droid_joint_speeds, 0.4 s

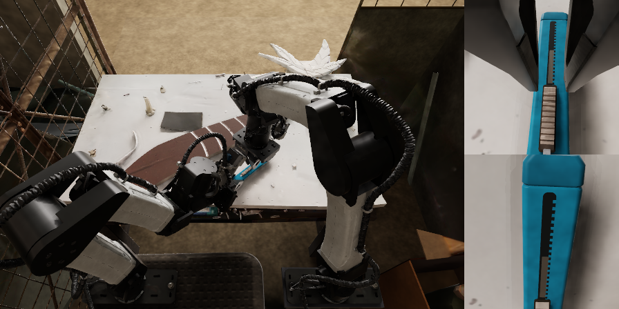R joints 27 109 77 -61 -5 72, 292 -55 44, -9 6 -99, -71 -70 2, 16. L joints -41 86 15 38 3 2, 251 -11 25, 60 -59 -55, -70 -71 0, 24. Camera -117 -8 705, 55 1 -84, 0 -100 -1

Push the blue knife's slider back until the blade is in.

[0.02, 0.08, 0.01, -0.01, 0.00, 0.02, 0.84, 0.01, 0.01, 0.00, 0.02, 0.04, 0.01, 1.00]
